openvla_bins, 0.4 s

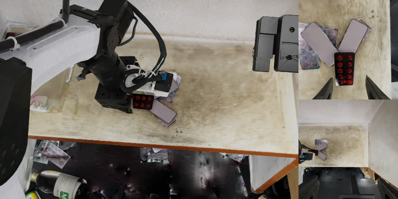R 198 -64 466, 3 -5 100, 100 7 -2, 92. L -40 -2 735, 31 47 82, -19 88 -43, 51. Camera 700, -1 -43 -90

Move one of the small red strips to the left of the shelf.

128 128 128 128 128 128 255 128 128 129 128 127 129 139
